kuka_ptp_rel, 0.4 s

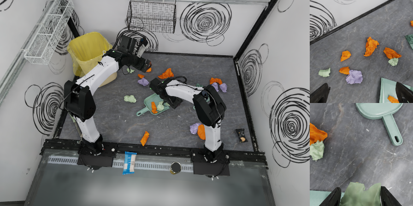R joints 46 113 80 -62 29 94, 299 -114 73, 30 -39 -87, -74 -67 4, 54. L joints -23 103 93 -37 9 8, 445 84 241, 57 -42 -71, -58 -81 1, 92. Camera -198 -13 945, 48 2 -88, 6 -100 1

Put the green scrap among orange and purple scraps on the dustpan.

R: PTP_REL {A1 4.49, A2 19.75, A3 29.18, A4 -6.05, A5 -0.13, A6 0.44}
R: GRIP(13.0)
L: PTP_REL {A1 2.40, A2 19.33, A3 8.63, A4 7.57, A5 0.53, A6 0.31}
L: GRIP(92.4)
